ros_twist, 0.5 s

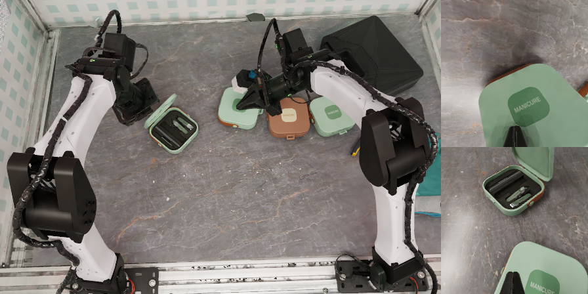R 403 -4 89, -10 81 -58, 99 12 -1, 0. L 389 223 108, 18 -19 -96, 43 -87 25, 0. Camera -20 47 880, 37 1 -93, -3 -100 -2

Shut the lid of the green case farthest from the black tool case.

right_twist: {linear: {x: 0.000, y: 0.000, z: 0.000}, angular: {x: 0.00, y: 0.00, z: 0.00}}
right_gripper: {position: 0.000}
left_twist: {linear: {x: -0.008, y: -0.008, z: -0.002}, angular: {x: 0.00, y: 0.00, z: 0.00}}
left_gripper: {position: 0.000}
